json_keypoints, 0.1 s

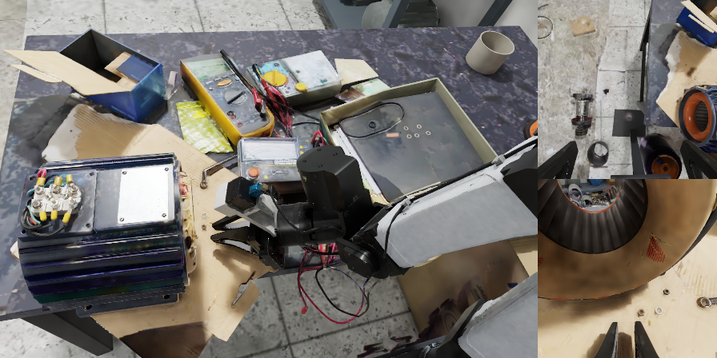R 253 -48 36, 28 84 -47, 95 -32 -1, 16. L 278 342 303, 47 -1 -89, -1 -100 0, 95. Camera 37 7 555, 47 -24 -85, -26 -96 13
{"right": {"points": [219.2, -148.7, 91.7, 235.7, -42.2, 36.0, 270.1, -53.8, 35.8]}, "left": {"points": [222.3, 342.7, 409.6, 277.6, 284.7, 303.6, 278.6, 399.3, 303.3]}}

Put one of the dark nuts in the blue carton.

{"right": {"points": [237.0, -136.7, 91.8, 253.5, -29.7, 37.0, 287.3, -40.9, 36.9]}, "left": {"points": [222.2, 342.7, 409.7, 277.6, 284.6, 303.7, 278.6, 399.2, 303.3]}}
